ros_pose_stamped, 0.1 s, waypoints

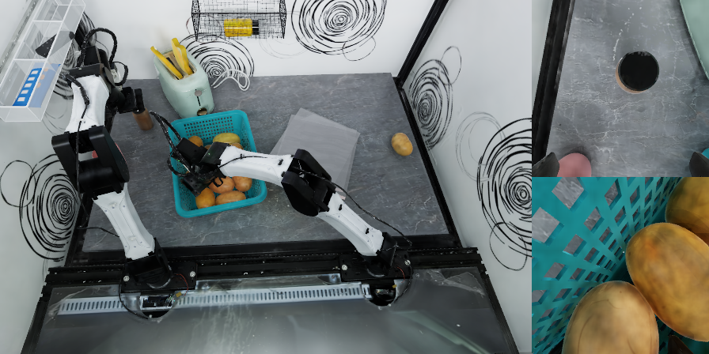R 292 208 36, 30 33 -89, 73 -68 -1, 69. L 479 422 168, 41 8 -91, 20 -98 0, 91. Camera -198 27 901, 49 -3 -87, -5 -100 1
right_pose: {position: {x: 0.2919, y: 0.2079, z: 0.0363}, orientation: {x: -0.893, y: -0.387, z: -0.209, w: 0.095}}
right_gripper: {position: 0.0695}
left_pose: {position: {x: 0.4787, y: 0.4224, z: 0.1679}, orientation: {x: -0.971, y: -0.100, z: -0.214, w: 0.022}}
left_gripper: {position: 0.0912}

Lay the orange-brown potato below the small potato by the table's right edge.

right_pose: {position: {x: 0.2943, y: 0.2109, z: 0.0351}, orientation: {x: -0.889, y: -0.391, z: -0.214, w: 0.108}}
right_gripper: {position: 0.0689}
left_pose: {position: {x: 0.4780, y: 0.4222, z: 0.1673}, orientation: {x: -0.970, y: -0.101, z: -0.219, w: 0.020}}
